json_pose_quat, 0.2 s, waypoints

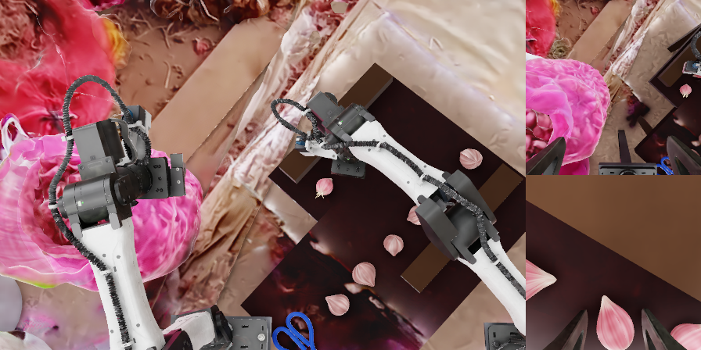R 370 41 14, 4 3 -100, 98 -17 3, 50. L 272 361 323, 42 1 -91, 1 -100 0, 94. Camera 5 -15 1280, 25 19 -95, 3 -98 -19
{"right": {"position": [0.370, 0.041, 0.014], "rotation": [0.002, 0.766, 0.643, 0.024], "gripper": 0.050}, "left": {"position": [0.272, 0.361, 0.323], "rotation": [0.001, -0.977, -0.006, -0.214], "gripper": 0.094}}

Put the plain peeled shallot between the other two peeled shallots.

{"right": {"position": [0.367, 0.037, 0.051], "rotation": [0.002, 0.765, 0.643, 0.023], "gripper": 0.051}, "left": {"position": [0.272, 0.360, 0.324]}}
